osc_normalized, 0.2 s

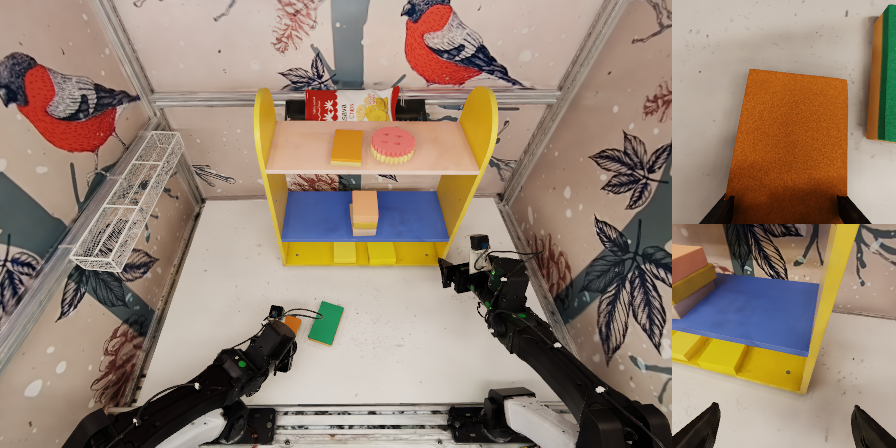R 348 -259 186, 91 19 -38, 21 -98 0, 93. L 181 215 33, 56 -7 -82, -17 -99 -2, 58. Camera -122 57 898, 64 0 -77, 0 -100 -1

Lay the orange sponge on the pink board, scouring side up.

[0.000, 0.000, 0.000, 0.000, 0.000, 0.000, -0.99, 0.109, -0.066, 0.349, -0.032, -0.105, 0.019, 0.59]
